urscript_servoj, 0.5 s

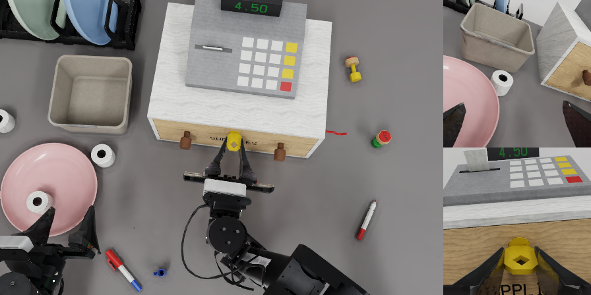R joints 53 126 52 84 55 -3, 396 -18 115, 100 -6 3, -6 -99 -8, 28. L joints -5 13 9 -14 5 -24, 242 270 127, 93 -13 -35, 2 -92 40, 86. Camera 160 5 907, 28 0 -96, 6 -100 2
servoj([0.9182, 2.1967, 0.9033, 1.4575, 0.9553, -0.0503]) # right
rq_move(173) # right
servoj([-0.0905, 0.2306, 0.1630, -0.2499, 0.0847, -0.4129]) # left
rq_move(0) # left

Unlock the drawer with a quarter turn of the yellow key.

servoj([0.9162, 2.1958, 0.9029, 1.4606, 0.9423, -0.0493]) # right
rq_move(107) # right
